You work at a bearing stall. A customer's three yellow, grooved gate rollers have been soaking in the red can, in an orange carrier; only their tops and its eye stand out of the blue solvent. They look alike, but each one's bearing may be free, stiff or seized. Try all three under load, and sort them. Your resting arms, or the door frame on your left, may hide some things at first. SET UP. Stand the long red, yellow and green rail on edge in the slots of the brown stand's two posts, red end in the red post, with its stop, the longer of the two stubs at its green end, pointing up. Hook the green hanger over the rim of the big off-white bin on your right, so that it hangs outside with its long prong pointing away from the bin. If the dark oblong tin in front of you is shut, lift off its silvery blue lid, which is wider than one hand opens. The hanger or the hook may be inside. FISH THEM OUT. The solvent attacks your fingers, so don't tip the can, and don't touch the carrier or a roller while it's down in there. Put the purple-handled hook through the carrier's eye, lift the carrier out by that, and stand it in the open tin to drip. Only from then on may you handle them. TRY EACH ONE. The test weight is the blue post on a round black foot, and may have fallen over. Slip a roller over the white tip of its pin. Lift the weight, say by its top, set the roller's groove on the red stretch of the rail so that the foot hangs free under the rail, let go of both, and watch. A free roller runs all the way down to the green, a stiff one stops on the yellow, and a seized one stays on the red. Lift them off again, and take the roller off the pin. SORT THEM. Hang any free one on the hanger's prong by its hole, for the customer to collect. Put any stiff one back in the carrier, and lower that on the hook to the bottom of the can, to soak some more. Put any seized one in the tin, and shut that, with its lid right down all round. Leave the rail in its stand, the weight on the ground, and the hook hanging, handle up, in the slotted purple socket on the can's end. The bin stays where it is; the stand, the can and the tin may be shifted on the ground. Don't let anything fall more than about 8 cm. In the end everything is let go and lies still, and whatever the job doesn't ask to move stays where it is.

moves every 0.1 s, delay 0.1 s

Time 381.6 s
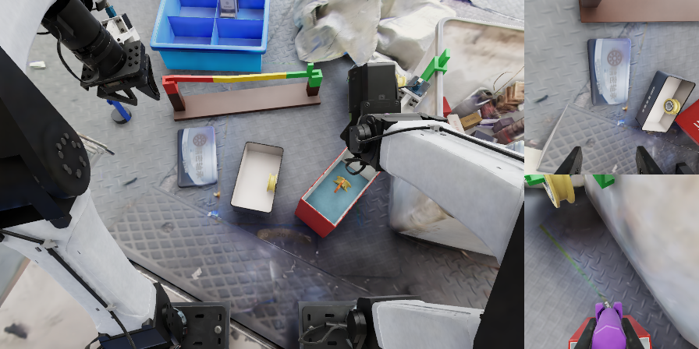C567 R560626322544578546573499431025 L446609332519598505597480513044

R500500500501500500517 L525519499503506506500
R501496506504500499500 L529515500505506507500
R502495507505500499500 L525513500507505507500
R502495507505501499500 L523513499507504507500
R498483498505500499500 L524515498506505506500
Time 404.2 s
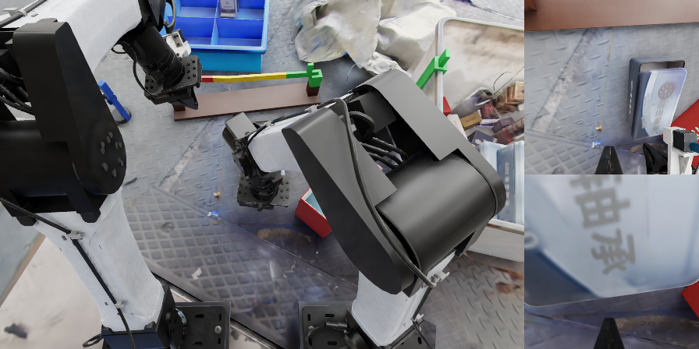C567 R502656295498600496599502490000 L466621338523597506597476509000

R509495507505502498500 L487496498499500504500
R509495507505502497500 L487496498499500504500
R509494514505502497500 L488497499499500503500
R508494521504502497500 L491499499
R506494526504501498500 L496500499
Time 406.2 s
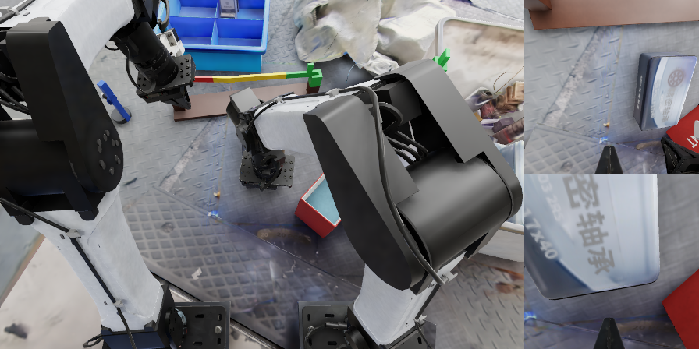C567 R503648306499600502599502488000 L462620337520598504597480509000

R500497528498499499500
R499506529496499498500
R499510530496499498500
R501507526496499498500
R499502526497499499500
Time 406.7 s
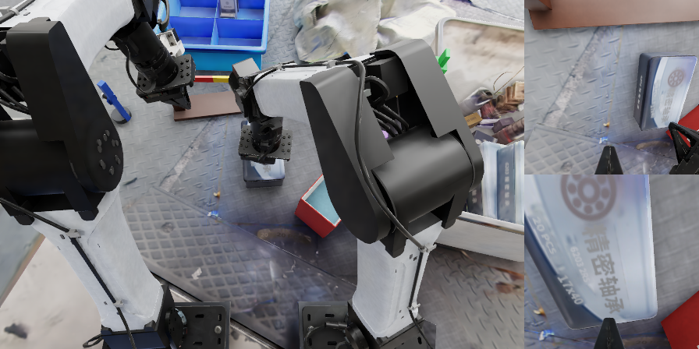C567 R502648321499600501599501487000 L462620337520598504597480509000

R500500518
R499504511498499499500
R498507506
R497509507499499500500
R497508508
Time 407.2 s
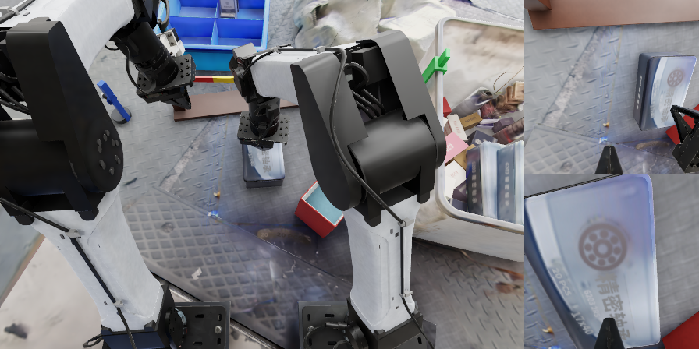C567 R501649328499600501599501488000 L463620337520598504597479509000

R497505506
R497505505
R498507501
R498507499
R499509499
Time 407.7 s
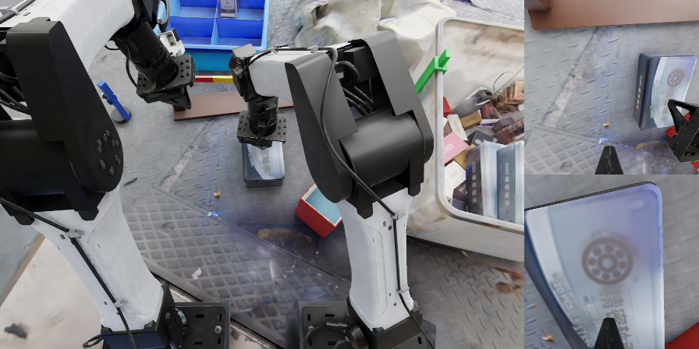C567 R501651329499600501599501488000 L463620337520598504597479509000

R499512499
R499512498
R500510496
R500507496
R500506496
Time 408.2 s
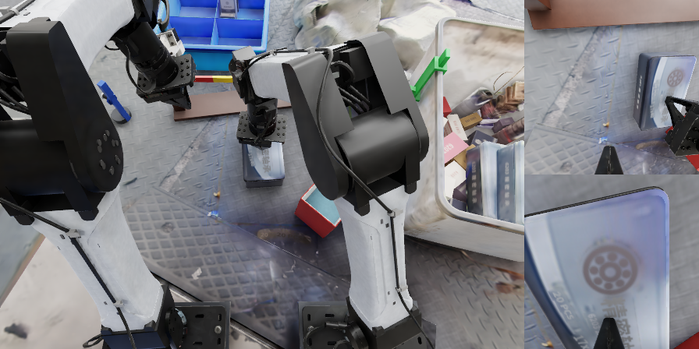C567 R501652330499600502599501488000 L463620337520598504597479509000

R500505496
R500505496
R500505496
R500503497
R499503497
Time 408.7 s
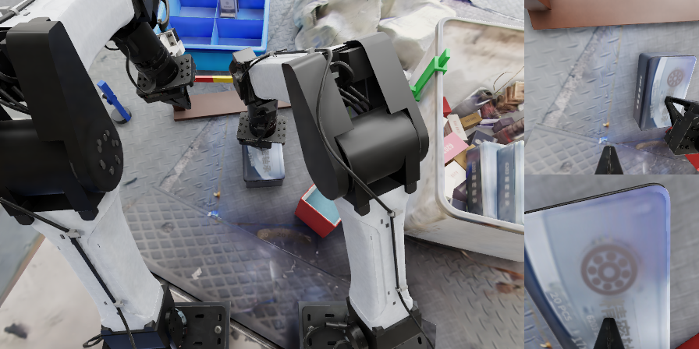C567 R501653330499600502599501488000 L463620337520598504597479509000

R504480498501499500540 L488484499508502504540
R509458498503499500540 L477469498515504507540
R521444498507497500540 L471456492522507510540
R532432502512495500522 L467444490527508512521
R540427505517493500514 L468443488529510513513
R544430506518491499500 L471448489529510514500
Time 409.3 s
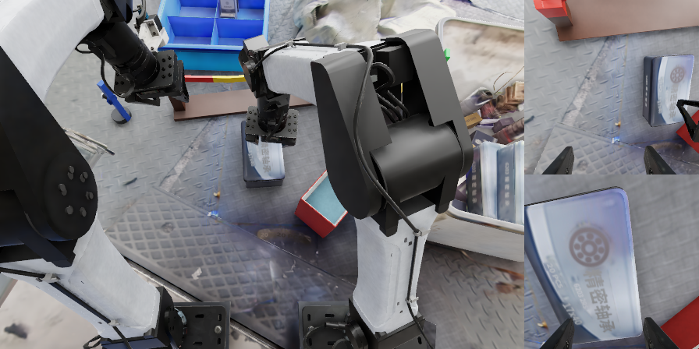C567 R509639329498600509600503491060 L455607333514596524599486500059

R539440503516491499500 L476460490524510512500
R533447503515491499500 L480468493520509510500
R528452503513491499500 L483472495517509509500
R527453501512491499500 L489483495512506506500
R527451499512491500500 L494489494509505504500
